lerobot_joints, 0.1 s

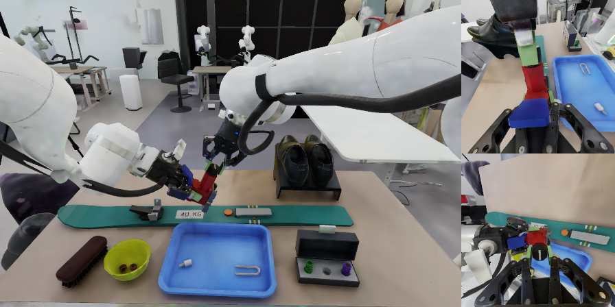R joints 27 20 9 -94 22 127 20, 552 57 191, -1 43 -90, 12 -90 -43, 34. L joints -25 13 12 -122 -74 124 127, 547 108 108, 4 -81 -59, -100 -5 0, 45. Camera -99 1 590, 88 1 -47, 1 -100 0
{"right_j1.pos": 26.7, "right_j2.pos": 20.3, "right_j3.pos": 9.0, "right_j4.pos": -93.9, "right_j5.pos": 22.2, "right_j6.pos": 126.9, "right_j7.pos": 20.2, "right_grip.pos": 41, "left_j1.pos": -25.2, "left_j2.pos": 12.9, "left_j3.pos": 12.0, "left_j4.pos": -122.0, "left_j5.pos": -73.8, "left_j6.pos": 123.9, "left_j7.pos": 126.7, "left_grip.pos": 55}

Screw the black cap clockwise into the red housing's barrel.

{"right_j1.pos": 29.2, "right_j2.pos": 20.4, "right_j3.pos": 6.4, "right_j4.pos": -93.4, "right_j5.pos": 22.9, "right_j6.pos": 125.6, "right_j7.pos": 42.9, "right_grip.pos": 0, "left_j1.pos": -25.3, "left_j2.pos": 12.9, "left_j3.pos": 12.0, "left_j4.pos": -122.0, "left_j5.pos": -73.8, "left_j6.pos": 124.0, "left_j7.pos": 126.6, "left_grip.pos": 6}
